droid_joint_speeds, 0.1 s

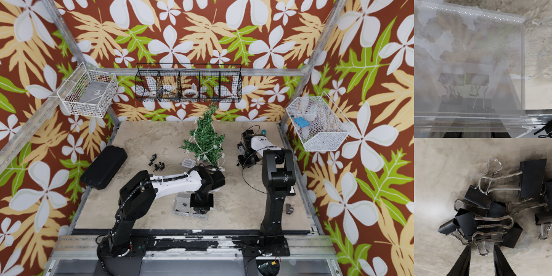R joints 4 121 87 -56 0 -14, 391 -278 14, -1 0 -100, 31 -95 -1, 26. L joints -61 119 89 -66 13 -60, 139 -32 41, -26 0 -97, -3 -100 1, 25. Camera -116 -51 891, 64 0 -77, 0 -100 0

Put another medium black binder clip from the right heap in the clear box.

[0.00, 0.01, 0.01, 0.00, 0.00, 0.00, 0.70, 0.01, 0.01, 0.00, 0.01, 0.00, 0.01, 0.87]
